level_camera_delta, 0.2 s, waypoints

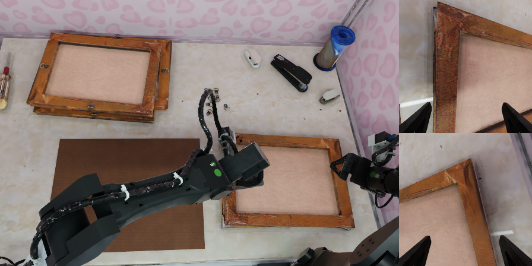R 459 769 274, -21 87 44, 90 34 -25, 89. L 169 778 264, 38 85 36, 90 -42 4, 90. Camera 863, 8 90 43, 100 -9 0

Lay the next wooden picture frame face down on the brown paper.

R462474511504496501499 L466466519503502499499
